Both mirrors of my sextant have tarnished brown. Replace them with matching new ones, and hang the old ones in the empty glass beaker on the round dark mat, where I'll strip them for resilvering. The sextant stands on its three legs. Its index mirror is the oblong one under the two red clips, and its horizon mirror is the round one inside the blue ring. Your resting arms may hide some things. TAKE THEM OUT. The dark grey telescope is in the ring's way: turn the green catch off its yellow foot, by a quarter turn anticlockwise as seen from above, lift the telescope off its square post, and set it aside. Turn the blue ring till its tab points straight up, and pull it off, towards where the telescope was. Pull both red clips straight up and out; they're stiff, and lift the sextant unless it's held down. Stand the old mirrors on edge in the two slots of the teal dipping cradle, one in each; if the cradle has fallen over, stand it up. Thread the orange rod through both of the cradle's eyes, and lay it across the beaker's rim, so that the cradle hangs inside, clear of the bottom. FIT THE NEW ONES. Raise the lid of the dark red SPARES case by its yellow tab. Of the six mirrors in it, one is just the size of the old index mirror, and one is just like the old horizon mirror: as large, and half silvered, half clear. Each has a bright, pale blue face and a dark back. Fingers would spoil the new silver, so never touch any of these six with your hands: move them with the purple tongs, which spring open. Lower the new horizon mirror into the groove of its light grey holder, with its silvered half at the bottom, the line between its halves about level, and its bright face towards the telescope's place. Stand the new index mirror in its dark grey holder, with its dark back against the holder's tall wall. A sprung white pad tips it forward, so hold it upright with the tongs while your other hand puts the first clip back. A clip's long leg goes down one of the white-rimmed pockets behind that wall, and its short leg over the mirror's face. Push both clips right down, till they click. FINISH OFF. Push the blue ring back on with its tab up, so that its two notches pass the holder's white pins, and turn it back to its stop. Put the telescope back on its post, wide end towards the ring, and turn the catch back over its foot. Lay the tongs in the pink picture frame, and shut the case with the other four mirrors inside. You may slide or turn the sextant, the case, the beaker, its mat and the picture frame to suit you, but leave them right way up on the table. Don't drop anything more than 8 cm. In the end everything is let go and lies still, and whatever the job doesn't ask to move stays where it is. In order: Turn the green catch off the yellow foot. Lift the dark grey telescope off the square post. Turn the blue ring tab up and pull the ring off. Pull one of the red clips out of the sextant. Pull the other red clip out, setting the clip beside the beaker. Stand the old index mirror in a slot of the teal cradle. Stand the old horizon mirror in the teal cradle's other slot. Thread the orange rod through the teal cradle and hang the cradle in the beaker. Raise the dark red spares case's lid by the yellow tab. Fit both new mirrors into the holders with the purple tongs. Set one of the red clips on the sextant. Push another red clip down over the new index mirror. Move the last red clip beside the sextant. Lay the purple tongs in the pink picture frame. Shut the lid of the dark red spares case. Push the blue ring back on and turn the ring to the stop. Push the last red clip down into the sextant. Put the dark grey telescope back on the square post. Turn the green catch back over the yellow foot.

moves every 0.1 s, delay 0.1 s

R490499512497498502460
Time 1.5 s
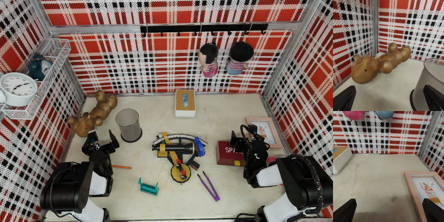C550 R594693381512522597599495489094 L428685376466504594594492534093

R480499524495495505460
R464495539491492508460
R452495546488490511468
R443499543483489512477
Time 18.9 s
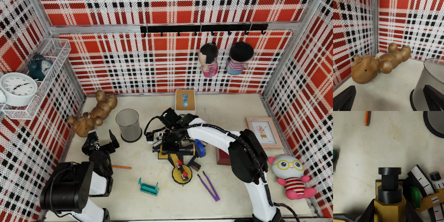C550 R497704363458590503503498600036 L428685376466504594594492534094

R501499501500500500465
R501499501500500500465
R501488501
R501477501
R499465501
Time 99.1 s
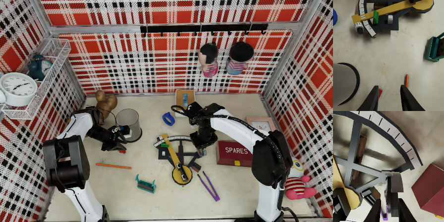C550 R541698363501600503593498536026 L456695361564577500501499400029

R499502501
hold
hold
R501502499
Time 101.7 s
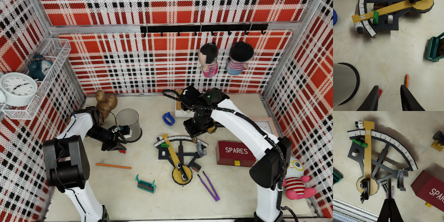C550 R529670363491598517588500547004 L456695361564577500501499400029

R443483474507476506497
R440490472506475506497
R438500470505475505497
R436504468505475505497
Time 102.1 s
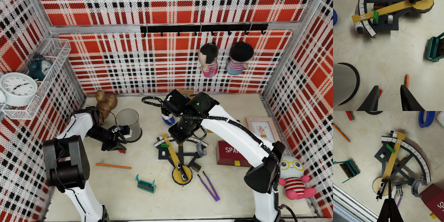C550 R512665355482596520574500567004 L456695361564577500501499400029

R436511466503475504497
R438516464502476503497
R444525463500478501497
R449531463499479499497
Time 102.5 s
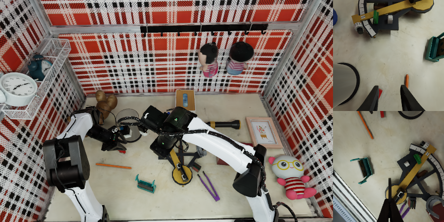C550 R494672343479596517555497583004 L456695361564577500501499400029

R458536467497482497497
R465539471496485495497
R477535479496490495497
R485530485495493495497
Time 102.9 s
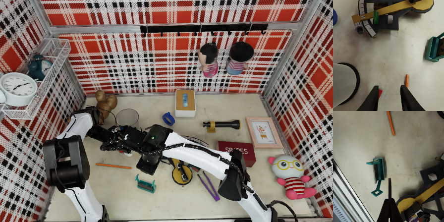C550 R483686333485598510540496592004 L456695361564577500501499400029

R492515491497496498497
R494503494498497501497
R495495493498498502497
R495494494498498503497
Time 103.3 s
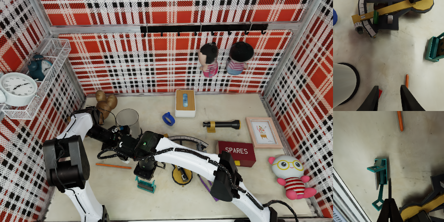C550 R481693332490599508537496593004 L456695361564577500501499400029

R495494494498498503497
R495496493498498502497
R496496494
R496496496
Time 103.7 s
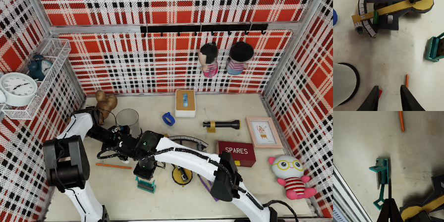C550 R481692331489599507536497593004 L456695361564577500501499400029

R498499497
R499500498
hold
hold
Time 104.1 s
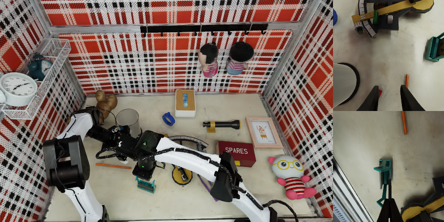C550 R480691330488599506535499594004 L456695361564577500501499400029

hold
hold
hold
hold
hold
